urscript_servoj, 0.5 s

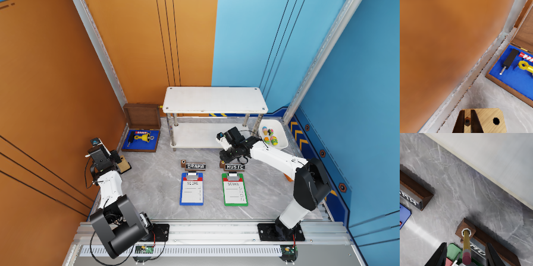R joints 35 97 74 -39 0 0, 339 -70 115, 38 25 -89, 57 -82 1, 43. L joints 36 69 41 -5 0 0, 303 523 168, 69 49 -53, 58 -82 0, 8. Camera -143 75 863, 65 -1 -76, -1 -100 1
servoj([0.6049, 1.6866, 1.2879, -0.6858, 0.0067, -0.0014]) # right
rq_move(142) # right
servoj([0.6315, 1.2032, 0.7169, -0.0799, 0.0028, 0.0064]) # left
rq_move(235) # left

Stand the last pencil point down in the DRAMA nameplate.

servoj([0.6285, 1.4578, 1.2864, -0.8347, -0.0263, 0.0994]) # right
rq_move(139) # right
servoj([0.6283, 1.1653, 0.9421, -0.3589, 0.0023, 0.0003]) # left
rq_move(240) # left
